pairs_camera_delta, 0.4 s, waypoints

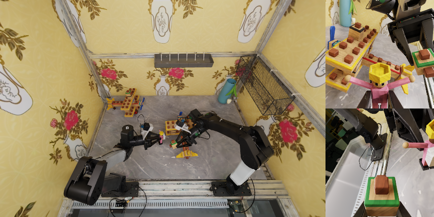R 82 196 743, -82 58 0, -19 -27 94, 30. L -25 169 788, 95 -9 28, 28 57 -77, 19. Camera 882, -2 -65 -76

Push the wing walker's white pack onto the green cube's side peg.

R: position x=-4 y=-21 z=+17 rotation rx=+0.0 ry=+3.0 rz=+3.7 grip=-30 | L: position x=+9 y=+16 z=-17 rotation rx=+4.9 ry=+5.7 rz=+2.4 grip=-19
